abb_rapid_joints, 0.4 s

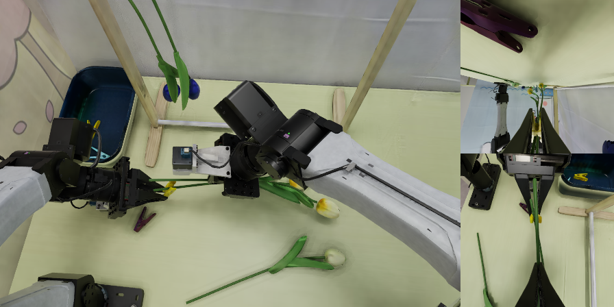R joints 50 107 87 -43 -25 -42, 234 81 134, -7 58 -81, 99 14 1, 3. L joints 3 77 38 -46 52 -100, 212 188 85, 9 -78 -62, 99 16 -5, 14. Camera 60 -2 715, 36 9 -93, 10 -99 -6
T_ROB_R: MoveAbsJ [49.9,107.3,86.7,-43.4,-25.2,-42.4], vmax, fine, tool0;
T_ROB_R: g_MoveTo 3.0;
T_ROB_L: MoveAbsJ [2.8,77.2,37.8,-45.6,52.1,-100.4], vmax, fine, tool0;
T_ROB_L: g_MoveTo 14.0;

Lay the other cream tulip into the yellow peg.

T_ROB_R: MoveAbsJ [50.3,107.6,86.5,-41.9,-26.4,-41.6], vmax, fine, tool0;
T_ROB_R: g_MoveTo 0.0;
T_ROB_L: g_MoveTo 8.7;
